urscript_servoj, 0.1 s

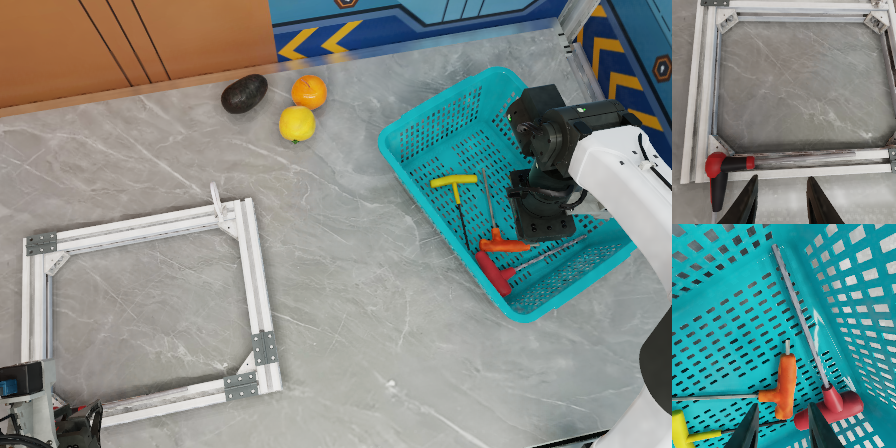R joints -1 115 91 -74 8 98, 350 -330 73, -11 -13 -99, -99 14 9, 35. L joints 7 43 36 -48 9 8, 218 305 129, 59 -8 -80, -7 -100 5, 35. Camera 160 7 774, 34 -8 -94, -20 -98 1
servoj([-0.0091, 2.0007, 1.5887, -1.2831, 0.1336, 1.7022]) # right
rq_move(160) # right
servoj([0.1297, 0.7462, 0.6270, -0.8357, 0.1603, 0.1351]) # left
rq_move(159) # left

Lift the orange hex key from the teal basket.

servoj([-0.0033, 2.0259, 1.5747, -1.2804, 0.1524, 1.7110]) # right
rq_move(157) # right
rq_move(156) # left
